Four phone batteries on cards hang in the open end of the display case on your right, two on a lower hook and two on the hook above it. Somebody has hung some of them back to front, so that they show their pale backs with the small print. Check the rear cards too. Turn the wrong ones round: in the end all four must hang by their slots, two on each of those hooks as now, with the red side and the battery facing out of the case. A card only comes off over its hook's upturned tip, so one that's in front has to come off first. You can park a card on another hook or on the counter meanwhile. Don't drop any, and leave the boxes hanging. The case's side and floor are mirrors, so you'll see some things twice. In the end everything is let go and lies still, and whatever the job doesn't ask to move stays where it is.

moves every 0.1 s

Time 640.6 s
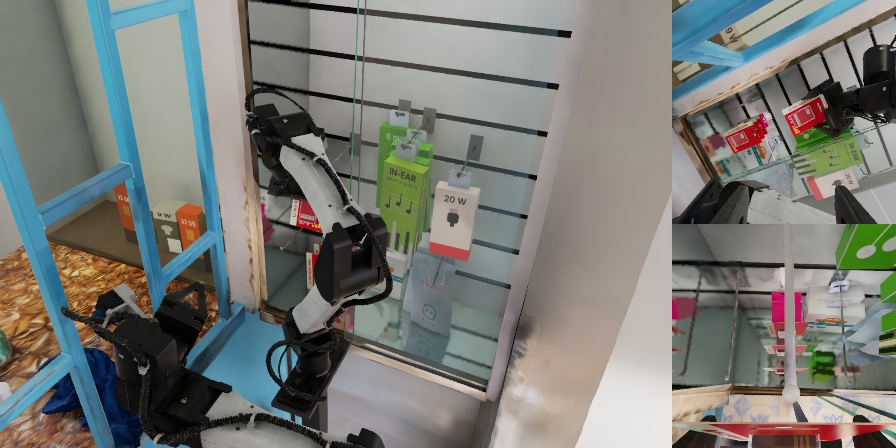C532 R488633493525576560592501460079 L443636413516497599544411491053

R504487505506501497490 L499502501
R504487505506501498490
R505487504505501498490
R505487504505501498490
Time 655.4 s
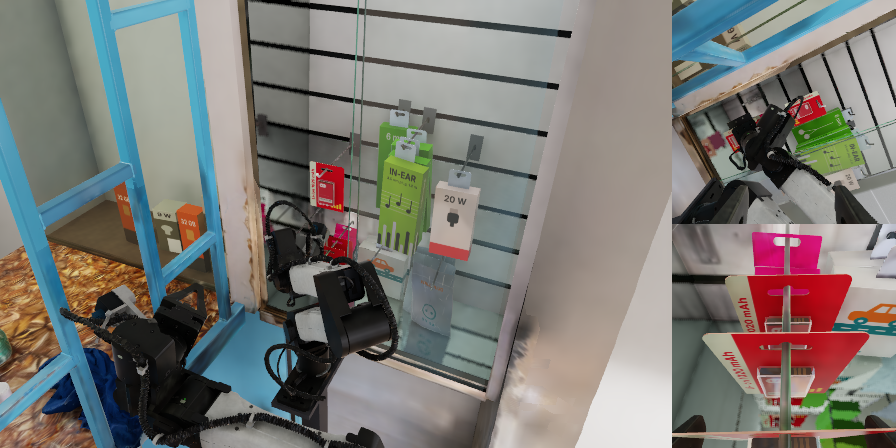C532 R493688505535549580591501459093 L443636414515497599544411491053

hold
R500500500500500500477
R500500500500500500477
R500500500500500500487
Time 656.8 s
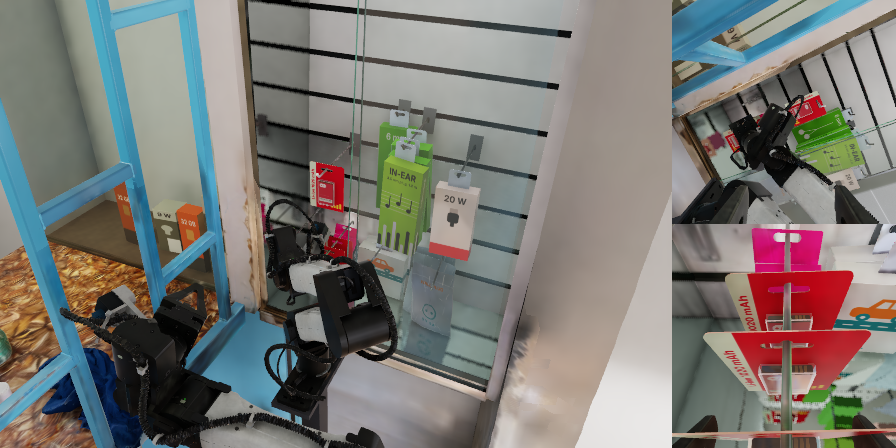C532 R493688504533553578591503459079 L443636414515497599544411491053

R493511478473500512490
R494508478474501510490
R496505479476501509490
R498502483483501506490
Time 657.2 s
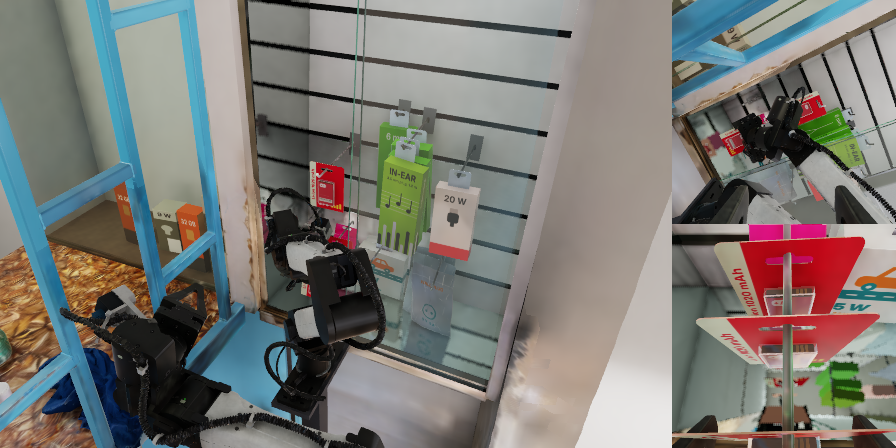C532 R491688501528570566591503458079 L443636414515497599544411491053

R500499486489502504490
R501497488493502501490
R502495489495502500490
R502494490496502500490
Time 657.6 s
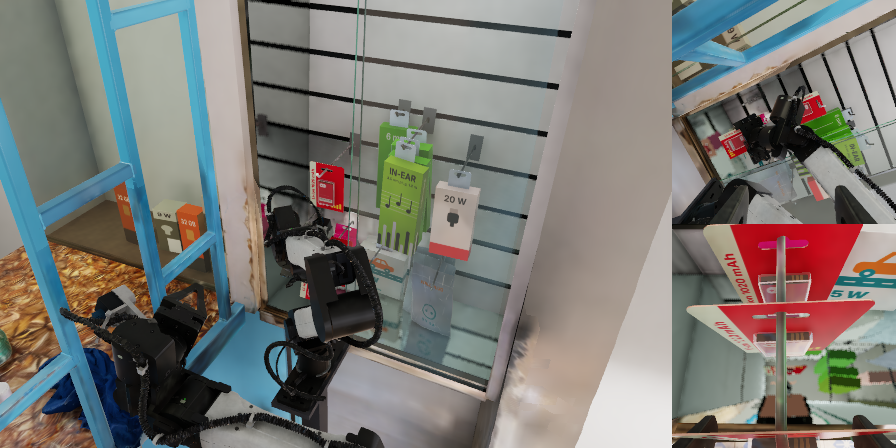C532 R491689500527573562590502457079 L443636414515497599544411491053

R503492491497502500490
R503492490497502500490
R503492490497502499490
R503492489497503499490
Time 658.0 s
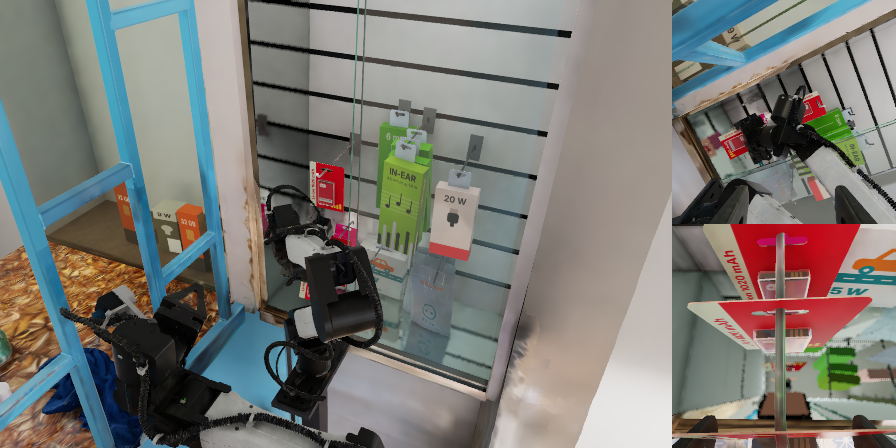C532 R491688499527575561590502457079 L443636414515497599544411491053

R503491489498503499490
R503492489498503499490
R503493488498502498490
R503494488498502498490
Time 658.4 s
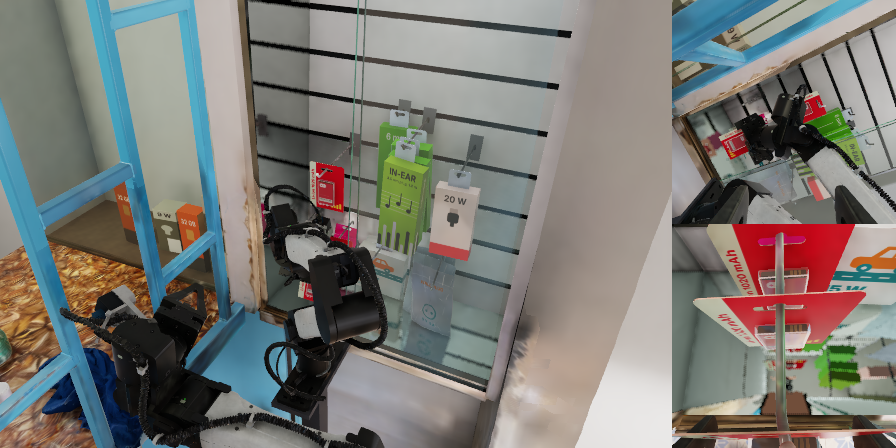C532 R490687498527574561590503457079 L443636414515497599544411491053

R503494488498502498490
R502494489
R500495490498500499490
R500495490
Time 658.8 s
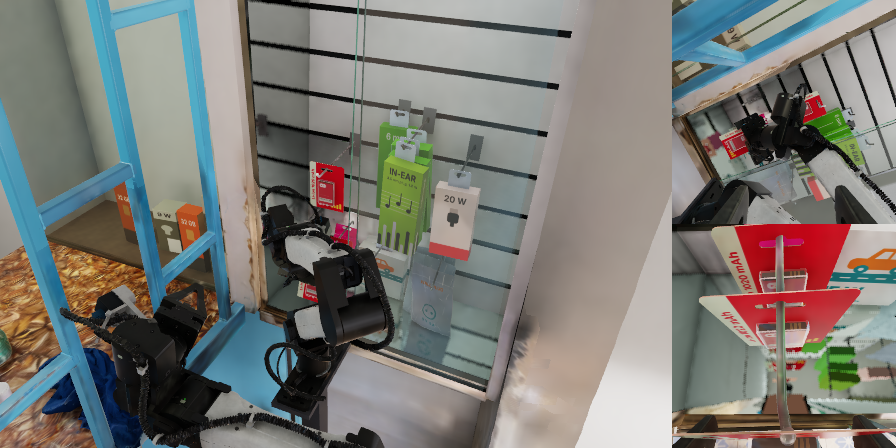C532 R490686497528573562590503456079 L443636414515497599544411491053

R500496491
R501497491497500499490
R501497493497500499490
R501495495
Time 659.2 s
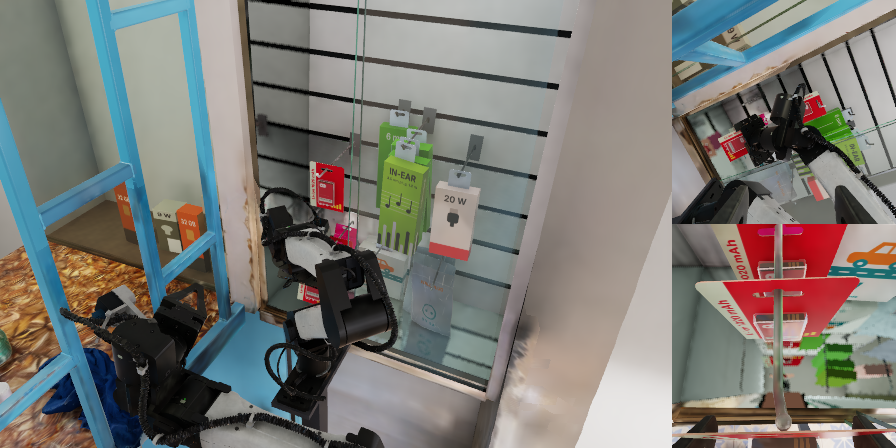C532 R490687496528574561590501457079 L443636414515497599544411491053

R501494496
R500494497
R500494499
R500496499
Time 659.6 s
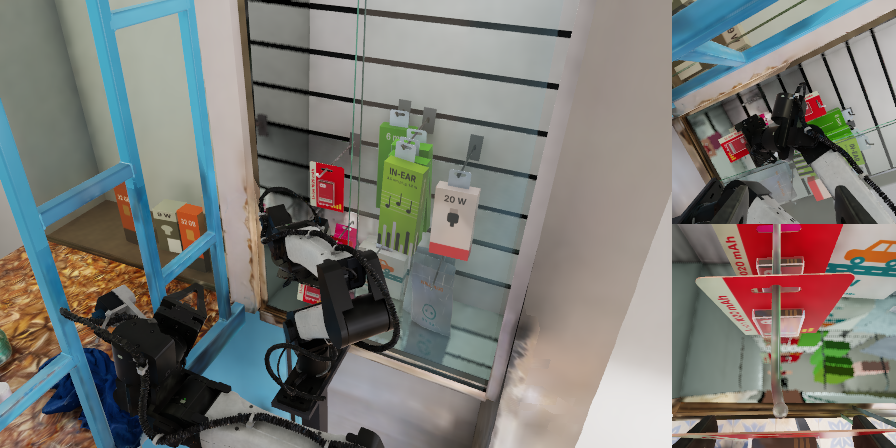C532 R490686495528575560590501457079 L443636414515497599544411491053

R501498500
hold
hold
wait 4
R501493496500501498490
